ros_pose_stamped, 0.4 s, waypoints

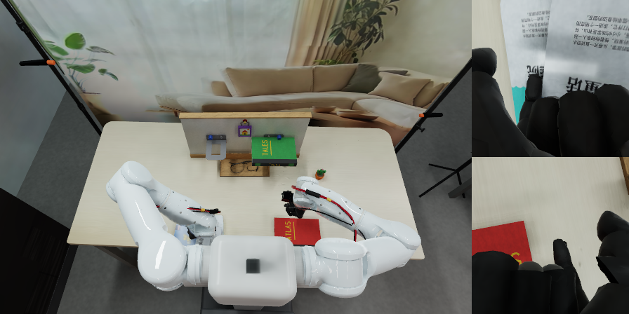R 345 -158 111, 68 47 -56, 50 26 83, 44, tips -15 -126 196, -12 -178 194, -20 -127 109, -5 -129 101, 11 -124 92. L 276 186 43, 67 -37 -64, -42 53 -74, 37, tips -29 113 191, -29 158 187, -34 122 110, -15 126 104, -3 128 97. Camera -146 24 1277, 52 2 -85, 1 -100 -2
right_pose: {position: {x: 0.3446, y: -0.1577, z: 0.1112}, orientation: {x: 0.440, y: 0.766, z: 0.422, w: 0.203}}
right_gripper: {position: 0.0443}
right_thumb: {thumb_x: -0.0146, thumb_y: -0.1256, thumb_z: 0.1964}
right_index: {index_x: -0.0118, index_y: -0.1782, index_z: 0.1944}
right_middle: {middle_x: -0.0198, middle_y: -0.1271, middle_z: 0.1094}
right_ring: {ring_x: -0.0049, ring_y: -0.1290, ring_z: 0.1009}
right_little: {little_x: 0.0110, little_y: -0.1242, little_z: 0.0923}
left_pose: {position: {x: 0.2760, y: 0.1864, z: 0.0428}, orientation: {x: -0.354, y: 0.835, z: -0.333, w: 0.259}}
left_gripper: {position: 0.0372}
left_thumb: {thumb_x: -0.0295, thumb_y: 0.1130, thumb_z: 0.1912}
left_index: {index_x: -0.0291, index_y: 0.1583, index_z: 0.1868}
left_middle: {middle_x: -0.0336, middle_y: 0.1224, middle_z: 0.1099}
left_ring: {ring_x: -0.0148, ring_y: 0.1259, ring_z: 0.1043}
left_little: {little_x: -0.0030, little_y: 0.1284, little_z: 0.0972}

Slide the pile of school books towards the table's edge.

right_pose: {position: {x: 0.3102, y: -0.1751, z: 0.0917}, orientation: {x: 0.410, y: 0.756, z: 0.407, w: 0.308}}
right_gripper: {position: 0.0433}
right_thumb: {thumb_x: -0.0148, thumb_y: -0.1252, thumb_z: 0.1966}
right_index: {index_x: -0.0116, index_y: -0.1779, index_z: 0.1943}
left_pose: {position: {x: 0.2758, y: 0.1869, z: 0.0426}, orientation: {x: -0.352, y: 0.835, z: -0.335, w: 0.258}}
left_gripper: {position: 0.0402}
left_thumb: {thumb_x: -0.0281, thumb_y: 0.1142, thumb_z: 0.1908}
left_index: {index_x: -0.0284, index_y: 0.1574, index_z: 0.1863}
left_little: {little_x: -0.0029, little_y: 0.1284, little_z: 0.0972}
